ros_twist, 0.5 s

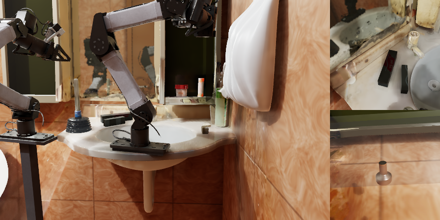R 193 -439 422, 98 -16 -9, 9 -4 100, 52. L 166 157 303, 77 -48 -43, -53 -85 -1, 59. Camera -885 -560 331, 95 26 -20, 26 -96 0

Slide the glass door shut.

right_twist: {linear: {x: 0.002, y: 0.000, z: 0.000}, angular: {x: 0.00, y: -0.01, z: 0.00}}
right_gripper: {position: 0.052}
left_twist: {linear: {x: 0.000, y: 0.000, z: 0.000}, angular: {x: 0.00, y: 0.00, z: 0.00}}
left_gripper: {position: 0.060}
